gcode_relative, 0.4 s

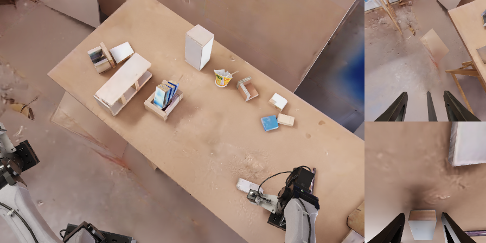R 200 -320 16, -6 -16 -98, 96 -27 -1, 57. L 191 460 205, 43 36 -83, 65 -76 0, 57. Camera 56 -29 1060, 35 7 -93, 20 -98 0

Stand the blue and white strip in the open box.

T1 G91 G1 X0.3 Y0.0 Z0.0 A-0.1 B-0.2 C-0.2 S25.3
T2 G91 G1 X0.0 Y0.0 Z0.0 A0.0 B0.0 C0.0 S57.4
